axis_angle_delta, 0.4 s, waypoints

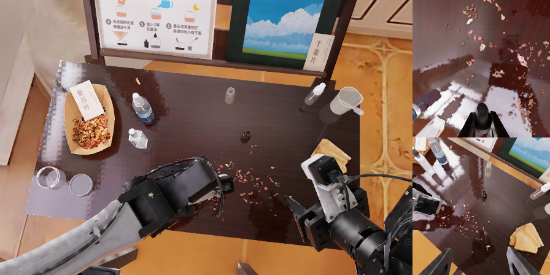R 248 -217 208, 53 43 -73, 62 -78 -1, 66. L 246 8 55, 31 -7 -95, -92 -26 -28, 18. Camera 179 -53 760, 24 3 -97, 14 -99 0

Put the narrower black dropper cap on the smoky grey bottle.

right position: 0.0 0.0 0.0; rotation: -0.33 0.07 0.94 0.1; gripper: 6.7
left position: 3.4 -4.0 3.2; rotation: -0.85 -0.41 0.32 23.3; gripper: 1.1
